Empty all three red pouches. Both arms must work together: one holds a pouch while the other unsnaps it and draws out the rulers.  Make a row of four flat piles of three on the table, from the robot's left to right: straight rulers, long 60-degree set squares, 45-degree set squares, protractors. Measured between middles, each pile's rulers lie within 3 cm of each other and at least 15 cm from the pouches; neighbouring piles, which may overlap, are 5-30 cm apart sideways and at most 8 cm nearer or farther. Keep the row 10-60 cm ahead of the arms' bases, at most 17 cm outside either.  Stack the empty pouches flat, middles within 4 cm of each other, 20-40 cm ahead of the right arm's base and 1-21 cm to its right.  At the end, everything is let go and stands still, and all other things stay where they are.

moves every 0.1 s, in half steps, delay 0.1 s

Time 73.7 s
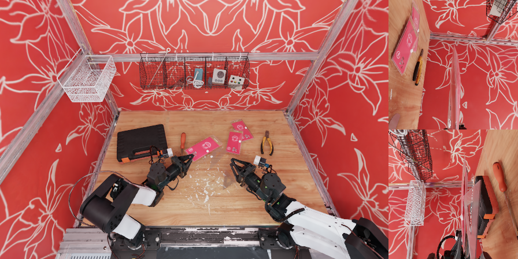C550 R537674350440508579504600493036 L496679360574503567497400507009

R450506533
R463492532505500504500
R472480534506502505500
R475482534505504504500
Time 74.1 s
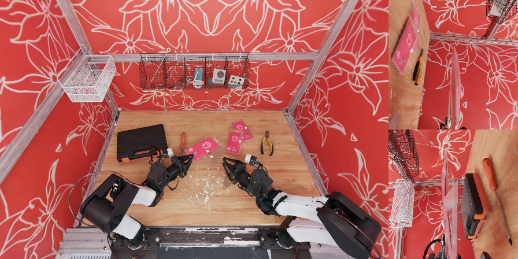C550 R530678355438511578506599491036 L496679360574503567497400507009

R477494530
R482504527
R487504518
R493498510
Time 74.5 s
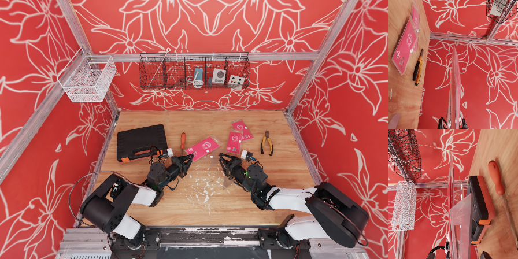C550 R527679359439511578506599491036 L496679360574503567497400507009

R496492505
R496494505
R498496503
R498496503
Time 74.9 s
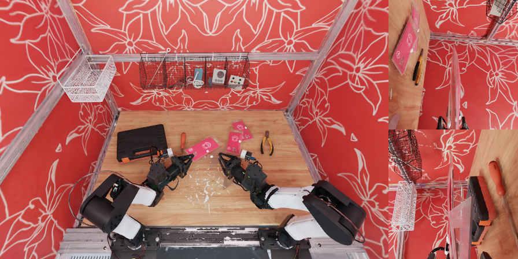C550 R527678359439510579506600492036 L496679360574503567497400507009

R498498503
hold
hold
R500504500
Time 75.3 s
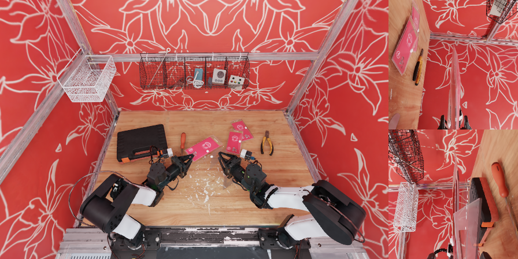C550 R526677360440509579505600493036 L496679360574503567497400507009

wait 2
R500502500498500499495
R500502500497500498495
R500502500497500498490
R500502500497500498490
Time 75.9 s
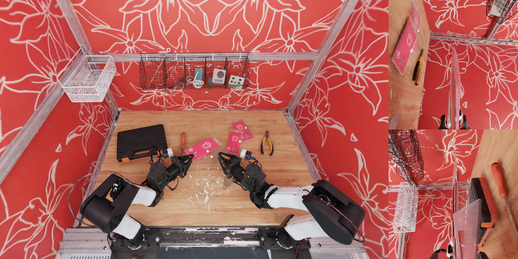C550 R526677360440510579506600492028 L496679360574503567497400507009

R501500498498500499490
R501496498500500500490
R501496498500500500490
R501498498500500500492
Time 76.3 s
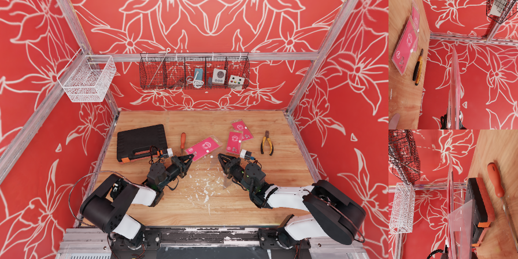C550 R526678360440511579507599491015 L496679360574503567497400507009

R507502490498500499494
R514506485497500498495
R524516471492500494495
R536534459487502490500
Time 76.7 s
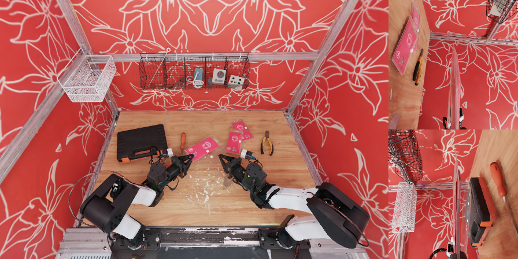C550 R527676358440511579506599491001 L496679360574502567497400507009

R547528440490500493500
R554514431495500496500
R544502441500500500500
R532498457502500501505
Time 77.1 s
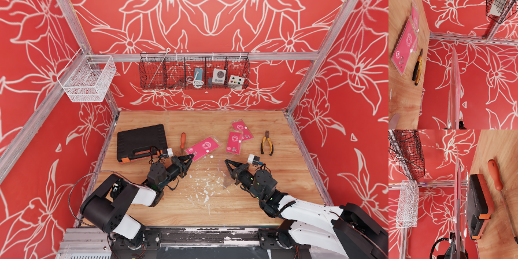C550 R535672348439507579504600494001 L496679360574502567497400507009

R517520478495500496500
R510536490490500493500
R505540496489500492500
R505536496490500493500
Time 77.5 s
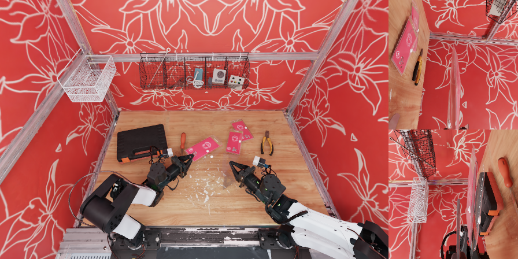C550 R536670346439506579503600495001 L496679360574502567497400507009

R504530498494500495500
R504526498495500496500
R504522498
R501512498
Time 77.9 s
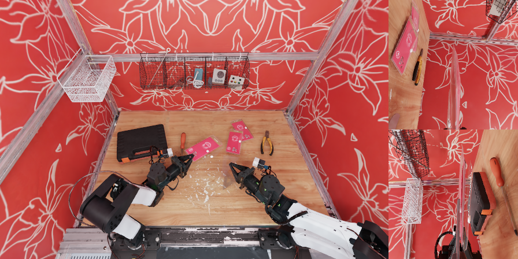C550 R537674346439510579505599492001 L496679360574502567497400507009

hold
hold
hold
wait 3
R496522499492500494500
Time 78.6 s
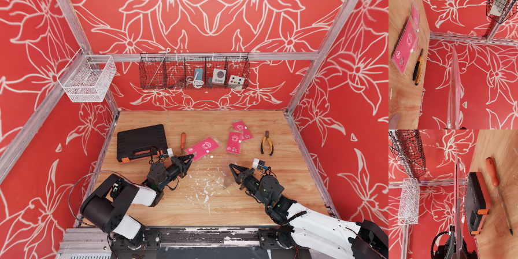C550 R537675346439511579506599491001 L496679360574503567497400507009

R490546500484500488500
R472594497468496473500
R456632495454492461500
R427620500454488461500
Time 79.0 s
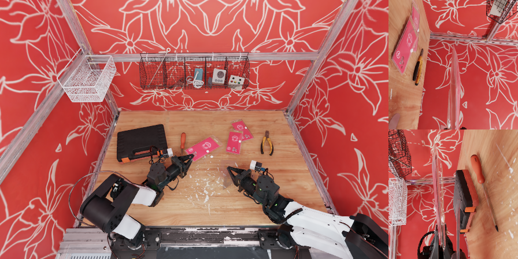C550 R533687345439527575517596479001 L496679360574503567497400507009

R406590509462486467500
R422558511477490480500
R449546512487496488500
R486552502490500490500
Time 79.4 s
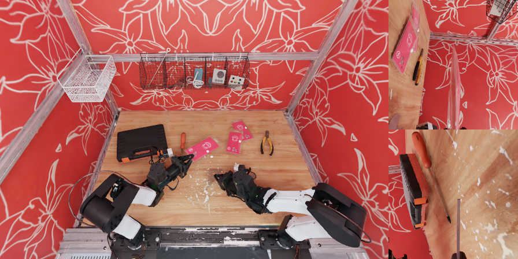C550 R521701345440549563533587464001 L496679360574503567497400507009

R497548500494502491500
R498522503
R498508503
hold
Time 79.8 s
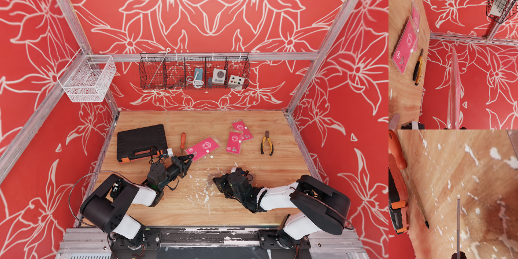C550 R521709345442554561537584460001 L496679360574503567497400507009

hold
hold
R503504500
R503506500
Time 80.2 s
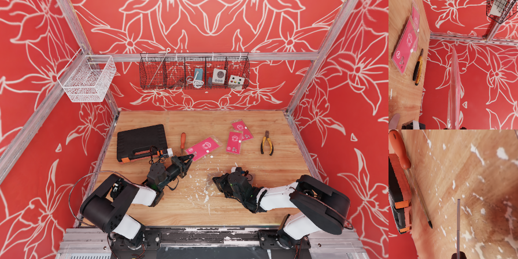C550 R520708346442553562536585461001 L496679360574503567497400507009

R503506500
R501504498
hold
hold
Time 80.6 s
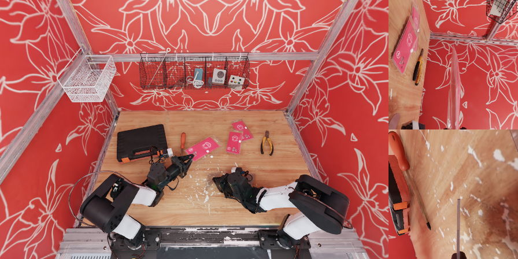C550 R521709346443554562537584461001 L496679360574503567497400507009

hold
hold
R501500498498500499522
R501500498498500499522
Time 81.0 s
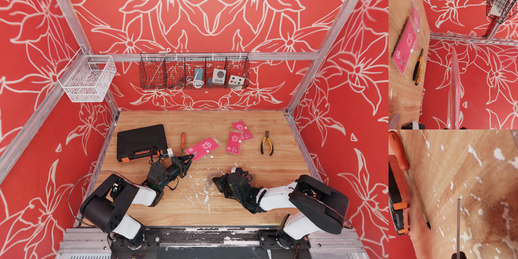C550 R521709346443554562537584461005 L496679360574503567497400507009

R501500498498500499514
hold
hold
R499496502
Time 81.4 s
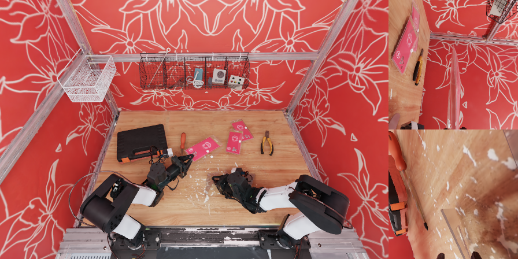C550 R521710345444555561538583460022 L496679360574503567497400507009

R499496502
R502498501500502500500
R511500488498500499500
R524502475498498496500
R532486471501496498500 L497502500503500502500
